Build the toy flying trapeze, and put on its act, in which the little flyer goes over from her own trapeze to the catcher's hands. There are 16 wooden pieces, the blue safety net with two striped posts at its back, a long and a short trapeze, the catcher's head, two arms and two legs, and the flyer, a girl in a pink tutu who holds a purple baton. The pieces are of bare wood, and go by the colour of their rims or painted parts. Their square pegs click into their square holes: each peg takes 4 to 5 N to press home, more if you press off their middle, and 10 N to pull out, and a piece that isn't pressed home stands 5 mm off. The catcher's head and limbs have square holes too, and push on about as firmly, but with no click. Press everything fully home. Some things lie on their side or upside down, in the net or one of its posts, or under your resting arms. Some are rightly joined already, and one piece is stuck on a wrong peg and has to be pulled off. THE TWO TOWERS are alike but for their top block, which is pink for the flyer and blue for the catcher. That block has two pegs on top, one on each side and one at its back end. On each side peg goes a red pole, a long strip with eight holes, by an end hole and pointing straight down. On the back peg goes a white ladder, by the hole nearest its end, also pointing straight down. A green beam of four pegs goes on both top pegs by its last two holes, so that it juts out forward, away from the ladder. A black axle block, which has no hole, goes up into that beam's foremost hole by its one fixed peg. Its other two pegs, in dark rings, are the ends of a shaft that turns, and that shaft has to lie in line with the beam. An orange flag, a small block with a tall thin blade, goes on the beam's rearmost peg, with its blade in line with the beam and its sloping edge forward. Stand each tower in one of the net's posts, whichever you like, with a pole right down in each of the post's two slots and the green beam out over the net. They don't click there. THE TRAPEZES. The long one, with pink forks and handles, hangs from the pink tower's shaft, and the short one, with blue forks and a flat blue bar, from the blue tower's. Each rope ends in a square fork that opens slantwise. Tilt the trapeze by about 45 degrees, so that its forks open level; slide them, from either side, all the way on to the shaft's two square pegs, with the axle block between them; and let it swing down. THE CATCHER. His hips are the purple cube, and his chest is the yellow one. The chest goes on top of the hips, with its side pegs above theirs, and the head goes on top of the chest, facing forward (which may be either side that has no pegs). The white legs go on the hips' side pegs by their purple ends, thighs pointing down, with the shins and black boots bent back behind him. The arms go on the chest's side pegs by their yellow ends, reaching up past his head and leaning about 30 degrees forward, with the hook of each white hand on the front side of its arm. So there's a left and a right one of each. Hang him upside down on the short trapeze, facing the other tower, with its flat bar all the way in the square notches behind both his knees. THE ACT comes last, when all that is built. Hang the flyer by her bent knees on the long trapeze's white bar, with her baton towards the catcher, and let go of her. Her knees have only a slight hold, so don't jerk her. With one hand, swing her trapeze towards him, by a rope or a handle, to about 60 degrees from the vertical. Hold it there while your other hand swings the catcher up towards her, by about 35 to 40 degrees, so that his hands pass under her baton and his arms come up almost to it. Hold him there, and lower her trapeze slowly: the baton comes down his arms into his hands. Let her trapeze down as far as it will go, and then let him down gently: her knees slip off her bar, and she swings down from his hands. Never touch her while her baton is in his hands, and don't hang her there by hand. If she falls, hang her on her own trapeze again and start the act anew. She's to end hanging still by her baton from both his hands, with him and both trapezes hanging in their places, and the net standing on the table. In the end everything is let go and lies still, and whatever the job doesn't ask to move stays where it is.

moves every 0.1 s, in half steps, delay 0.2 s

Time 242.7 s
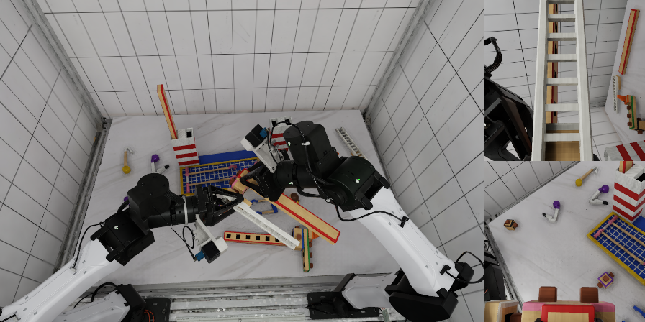C557 R502643330426560532552521583031 L499646315596517522483599500031

R495498491
R495498491
R495498491
R495496491
R495496491
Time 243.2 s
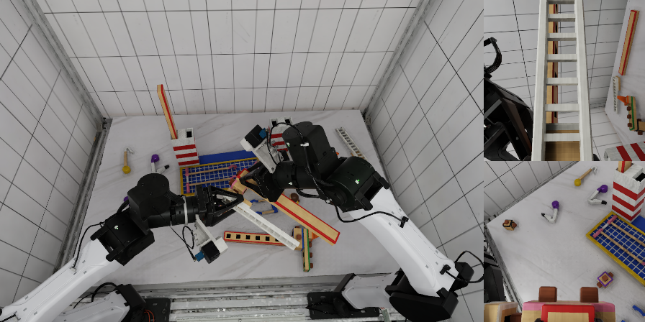C557 R502643330427560532553520582031 L499646315596517522483599500031

R495496491
R495496491
R495498491
R495498491
R495498491
R495498491
R495498491
R496498493
R496498493
R496498493
R496498493
R496498493
R496498493
R496498493
R497498495
R497498495
R497498495
R498498497
R499498498
R500500500
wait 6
